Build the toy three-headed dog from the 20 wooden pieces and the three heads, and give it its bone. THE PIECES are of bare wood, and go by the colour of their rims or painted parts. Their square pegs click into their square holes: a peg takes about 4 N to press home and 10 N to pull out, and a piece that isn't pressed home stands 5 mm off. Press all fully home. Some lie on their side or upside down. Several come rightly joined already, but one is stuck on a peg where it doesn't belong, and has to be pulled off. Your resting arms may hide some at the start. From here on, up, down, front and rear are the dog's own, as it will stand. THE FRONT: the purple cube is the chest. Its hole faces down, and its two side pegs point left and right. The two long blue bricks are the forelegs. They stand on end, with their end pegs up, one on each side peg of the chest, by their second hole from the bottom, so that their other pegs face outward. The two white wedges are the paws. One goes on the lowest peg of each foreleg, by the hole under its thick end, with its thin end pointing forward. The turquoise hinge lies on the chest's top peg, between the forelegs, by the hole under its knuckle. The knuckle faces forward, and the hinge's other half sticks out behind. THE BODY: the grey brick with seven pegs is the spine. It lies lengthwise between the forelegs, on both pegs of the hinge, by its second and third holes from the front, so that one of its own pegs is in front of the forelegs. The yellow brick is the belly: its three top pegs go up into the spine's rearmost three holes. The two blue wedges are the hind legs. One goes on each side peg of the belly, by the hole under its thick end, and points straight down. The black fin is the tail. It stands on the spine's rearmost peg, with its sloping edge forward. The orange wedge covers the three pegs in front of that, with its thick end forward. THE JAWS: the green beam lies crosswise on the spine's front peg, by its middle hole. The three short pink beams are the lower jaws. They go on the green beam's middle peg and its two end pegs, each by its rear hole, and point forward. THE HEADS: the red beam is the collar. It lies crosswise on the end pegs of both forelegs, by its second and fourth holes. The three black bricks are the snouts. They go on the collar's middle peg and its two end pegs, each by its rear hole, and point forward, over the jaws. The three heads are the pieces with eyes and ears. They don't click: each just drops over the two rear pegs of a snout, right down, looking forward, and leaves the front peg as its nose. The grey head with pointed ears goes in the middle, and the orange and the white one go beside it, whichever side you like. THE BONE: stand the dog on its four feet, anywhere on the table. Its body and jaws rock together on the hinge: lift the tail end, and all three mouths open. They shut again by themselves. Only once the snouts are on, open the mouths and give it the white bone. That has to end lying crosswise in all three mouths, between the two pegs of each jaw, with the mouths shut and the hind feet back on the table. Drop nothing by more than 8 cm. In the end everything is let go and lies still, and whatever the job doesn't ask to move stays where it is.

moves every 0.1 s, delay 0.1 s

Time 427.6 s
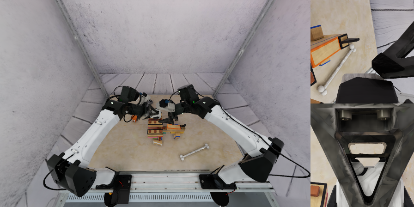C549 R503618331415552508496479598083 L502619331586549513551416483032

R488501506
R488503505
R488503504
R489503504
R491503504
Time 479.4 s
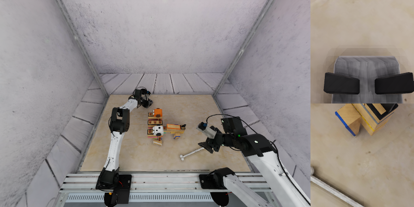C549 R567646308461583539561491579083 L483691415547571553575499434072

hold
L499498501
hold
hold
hold
L499499500500500500460
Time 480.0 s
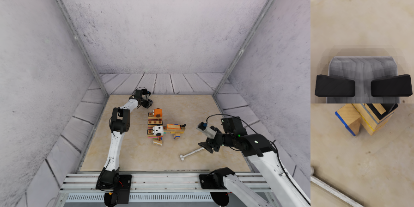C549 R567646308461583539561491579083 L483692415547571553575499434072

L499499500500500500460
L499499500500500500460
L499499500500500500460
L499499500500500500460
L500499500500500500460
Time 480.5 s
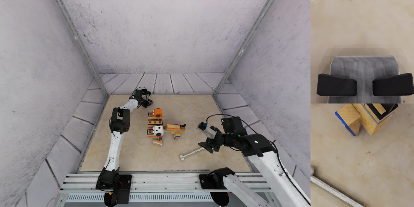C549 R567646308461583539561491579083 L483692415547571553575499434046

L501486499
L501473498501501500490
L506454491502505501490
L511434485504508502490
L518418477506513503490
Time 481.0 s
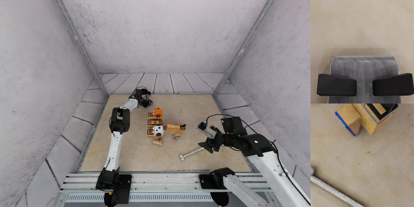C549 R567646308461583539561491579083 L483691413546574549575497434046

L518423483509512501490
L522421479510514501490
L522427470508516501490
L522429462507518502490
L523424455508520502490
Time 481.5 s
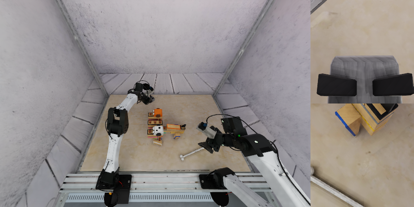C549 R567646308461583539561491579083 L488670406549574546566503425046

L518438466508516500490
L517439463507516500490
L515444458506517501490
L515443449505518502490
L517434442507520501490
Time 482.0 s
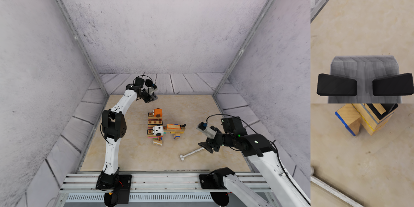C549 R567646308461583539561491579083 L493652394554573541552509415046

L514444455507516499490
L512446454507516499490
L509452450506517499490
L509451441506518500490
L509444433507520499490
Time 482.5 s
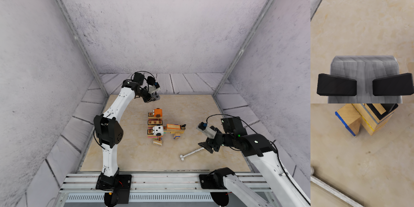C549 R567646308461583539561491579083 L497633377559573535535516408046

L508443428508521499490
L504457432504519499490
L500473436500516500490
L498486442496514500490
L501503445491513500490
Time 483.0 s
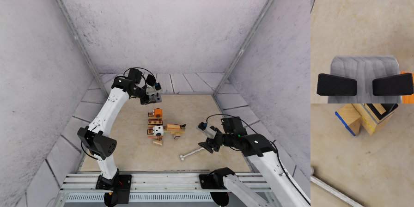C549 R567646308461583539561491579083 L498618357564571529519522404046

L505512447487512498490
L507517450485510498490
L508518456488510496490
L508514462491509494490
L508510467495509493490
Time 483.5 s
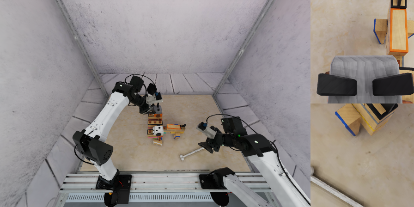C549 R567646308461583539561491579083 L498627342564577509509504401046

L509503475498508492490
L509496482501507492490
L507496486502506492490
L505498488502505493490
L504501488501505494490
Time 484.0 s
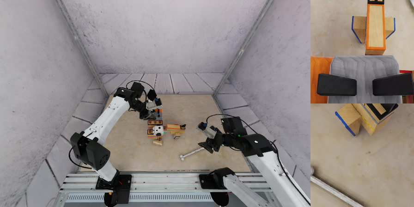C549 R567646308461583539561491579083 L499632336566575503505499400046

L503502489501504495490
L502504489500504496490
L500506489499503497490
L499508489498503498490
L499508490498502498490
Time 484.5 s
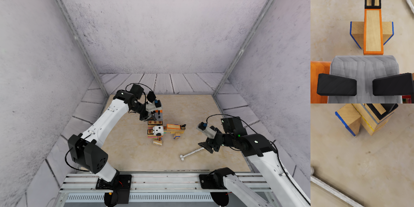C549 R567646308461583539561491579083 L500632335569572503503502400046

L499507490497502499490
L499504492
L500498494
L500498494
L500498494
L500498494
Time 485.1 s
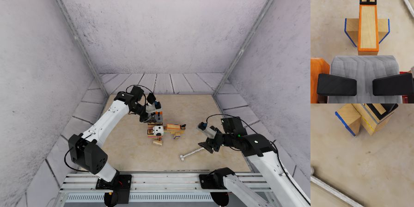C549 R567646308461583539561491579083 L499635334569572501502499400046

L500496495
L501495495
L501495496
L501496497
L501499499
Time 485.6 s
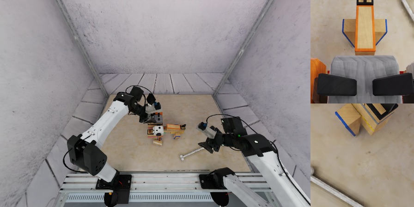C549 R567646308461583539561491579083 L499634333570571501501500400046

hold
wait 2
L502503500
L503506499500501500490
L503506499
L503505501
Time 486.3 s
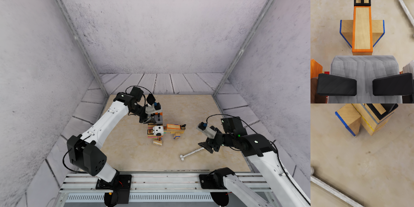C549 R567646308461583539561491579083 L499636332570572499501498400046

L504502502
L504501502
L503500502
L503498502
L503498502
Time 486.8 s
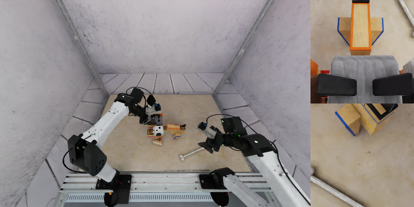C549 R567646308461583539561491579083 L499637332570572499500498400046

L503498502
L503498502
L502499501
hold
hold
hold
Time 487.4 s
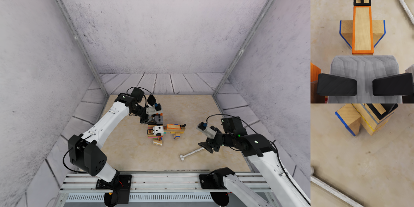C549 R567646308461583539561491579083 L500637332570571500500500400046

hold
L498500501
L496501502
L496501502
L497501502
L498502501
L498502500
L498502500
L498503500
L498503500
L498503500
L498502501
L499502501
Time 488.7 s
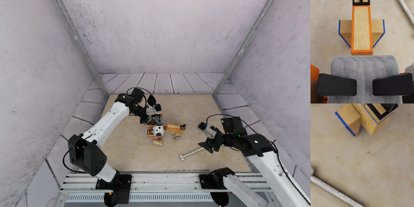C549 R567646308461583539561491579083 L500637332570571499499500400046

L499502501
L500502501
L500502501
L500502501
L500505501
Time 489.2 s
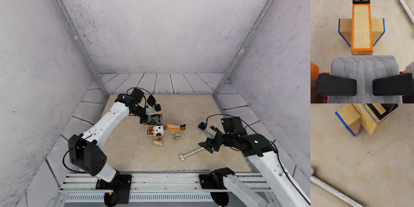C549 R567646308461583539561491579083 L500638332570571499499499400046

L500507501
L500509501
L500506500
L500502500
hold
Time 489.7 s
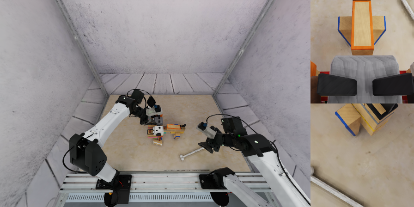C549 R567646308461583539561491579083 L500640332571571499499499400046

hold
L500500500501499500514
L500500500501499500507
L500500500501499500506
hold
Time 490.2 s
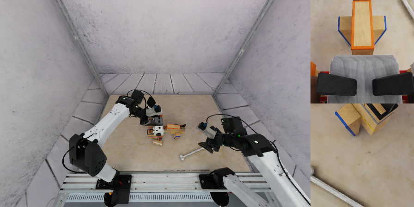C549 R567646308461583539561491579083 L500640332571571499499500400054

hold
hold
hold
R515498503501506499500 L496495500
R529496507502511499500 L491490500
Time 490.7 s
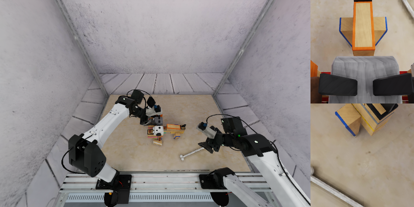C549 R567646308462583540561491579083 L500640332571570500499500400053

R534495507502512499500 L490487500
R533494506501511500500 L489482501
R532492505501510501500 L490479500
R529492505502508501500 L491481498
R529492505502508501500 L493474496499502501500
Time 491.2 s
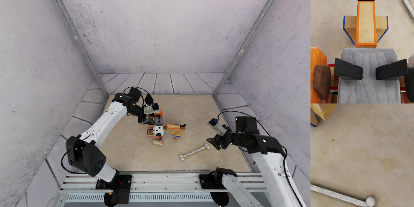C549 R584644312474582550577486562083 L497635333571571501502500400053

R530493506501508501500 L495468494
R528492506501508501500 L496467495498501502500
R527492507502508501500 L506476490496499505500
R526492506502508501500 L516484485493498508500
R530491508503509501500 L524485483492496511500
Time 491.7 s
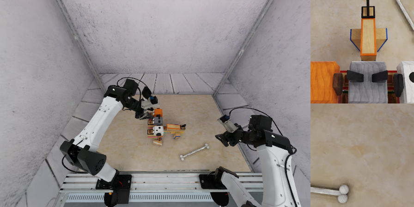C549 R598643315484582554586485548083 L496620332571570504501505400053

R532489510504510501500 L531490482492495513500
R533489512504511500500 L531499483492491515500
R532489512505511500500 L530507485491489517500
R521490510504506500500 L531516487492487518500
R510492507503503500500 L531520490493487518500
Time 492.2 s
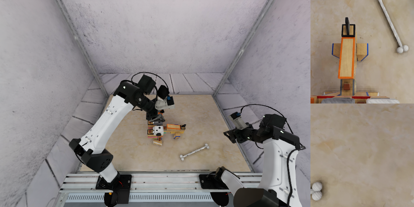C549 R612641317494582557593484533083 L512613322563578502502501400053

R501493505503500501500 L530524490494487518500
R499494503 L529528492496487517500
R498495503 L528531493497487517500
R498495503 L527533493497488516500
R499496503 L528534495499488515500
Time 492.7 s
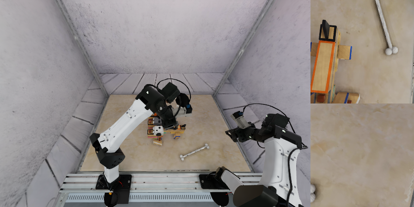C549 R614640318495581558594484531083 L526620314548588501511495401053

R499497502 L527537495499489514500
R500498501 L526538495499490513500
L526539496500491512500
L526540497501491511500
L527540497502492510500
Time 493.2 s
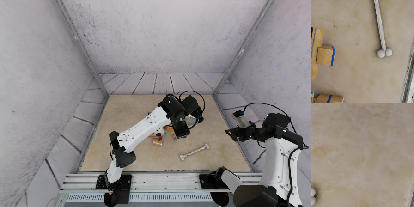C549 R614639319494580560594484531083 L537633308534594501520493402053

L527541498502492510500
L527543499502493509500
L526544499502493509500
L525544499502494508500
L525544498503494508500
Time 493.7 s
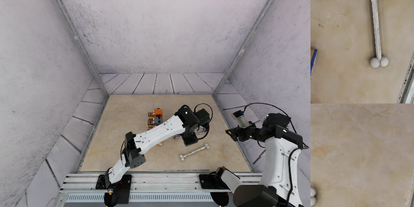C549 R614639319494580560594484531083 L546648303524597501527494404053

L525544498503494508500
L524546498503495507500
L522547498502495507500
L518546498502496507500
L514536500503496506500
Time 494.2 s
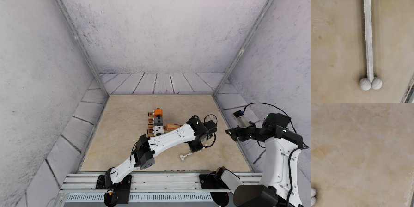C549 R614639319494580560594484531083 L555663300516599500531495405053

L511531501503497505500
L509527501503497504500
L508526502503498504500
L507527502503498504500
L506526501503499505500
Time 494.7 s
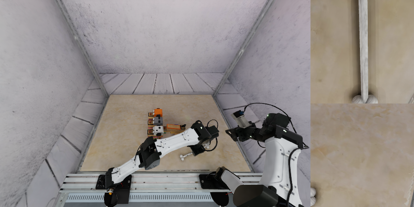C549 R614639319494580560594484531083 L558671298513599500535496406053

L505524501503499504500
L504522501503500504500
L503522502503500505500
L502524502503499506500
L501525501502499506500
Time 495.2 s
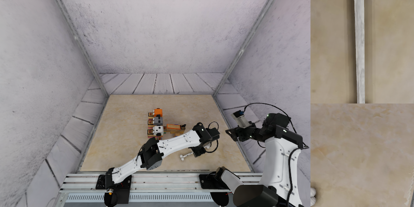C549 R614639319494580560594484531083 L561675298513599501536496407053

L499521501502500505500
L499515501503500504500
L498514502503500504500
L497513501503500505500
L497513501503500505500
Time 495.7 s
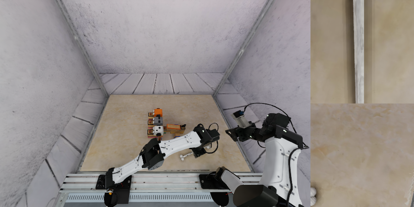C549 R614639319494580560594484531083 L561678298512599501536496407053

L497513502502500505500
L498511502502500504500
L498509502501500503500
L497504501
hold
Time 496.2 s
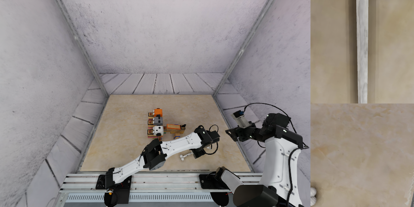C549 R614639319494580560594484531083 L561681298509600503536499407053

hold
hold
hold
hold
hold
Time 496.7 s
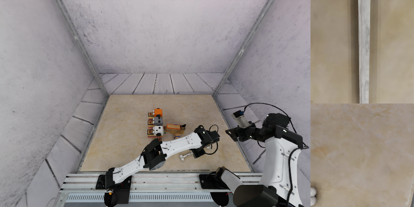C549 R614639319494580560594484531083 L561681299509600503536500407053

L501511500500501500483
L502520501500501500483
L502523501500501500492
L504520501
L507516502501501497500
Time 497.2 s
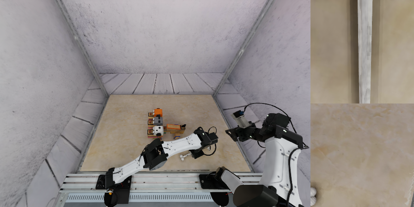C549 R614639319494580560594484531083 L560686298506600502536500407036

L506514502
L505511502
L505509502
L505508501
L504509501
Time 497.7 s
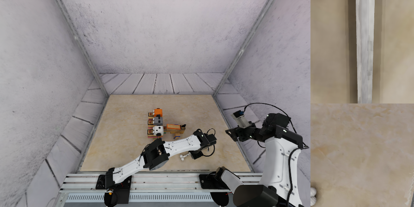C549 R614639319494580560594484531083 L562691299508600503536500407036

L502512501
L501512500
L501510500
L500508500
L500507500
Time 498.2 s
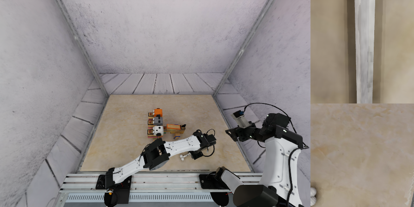C549 R614639319494580560594484531083 L562693299509600503536500407036

L499507500
L499506500
L499506500
L499504500
L500503500
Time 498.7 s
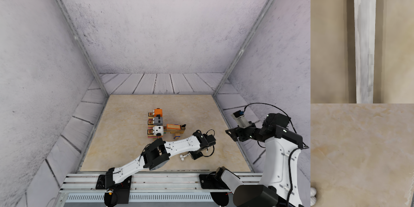C549 R614639319494580560594484531083 L562694299509600503536500407036

hold
hold
hold
hold
hold
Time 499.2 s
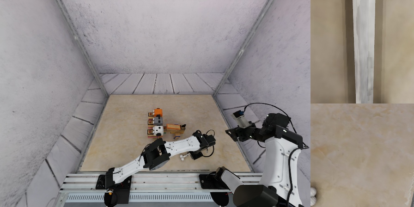C549 R614639319494580560594484531083 L562694299509600503535500407036

R500500500500500500472 L499500500500500500464
R500500500500500500472 L499500500500500500464
R500500500500500500485 L500500500500500500486
L499499500500500500491
L499499500500500500491
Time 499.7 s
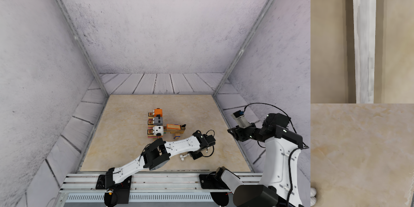C549 R614639319494580560594484531056 L562695299509600503535500406009

L500499500500500500491
L498486502499499500491
L498472504499498499491
L494459507497495498491
L492449509495492495491
L487445509493490494491
L488449509494490494491
L489441510494489491491
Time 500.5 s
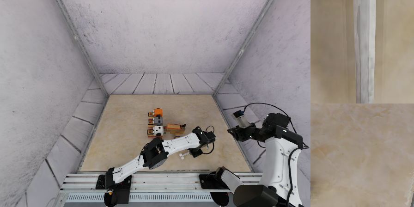C549 R614639319494580560594484531056 L559687300508600499539496408009

L489437510493488489491
L486434510492487487491
L488444509493489489491
L487446510493489489491
L488448510492489488491
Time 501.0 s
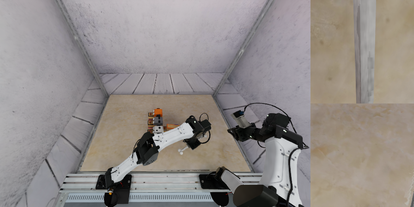C549 R614639319494580560594484531056 L555672305517598494549487414009

L486445511491488486491
L488450509493490488491
R493503502500496501500 L491448509495492487491
R486505504500492501500 L494450508495493486491
R480507505499488502500 L493448509495493485491
